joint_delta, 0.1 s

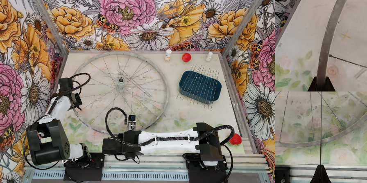R joints 89 109 91 -66 28 91, 88 76 136, 47 7 -88, -3 -99 -10, 1. L joints 13 80 46 -34 -13 -12, 284 410 84, 31 30 -90, 48 -87 -12, 12. Camera -124 29 928, 51 1 -86, 2 -100 -1

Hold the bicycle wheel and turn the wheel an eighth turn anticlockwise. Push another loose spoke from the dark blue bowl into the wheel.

R519547527500492527499 L500500500500500500495
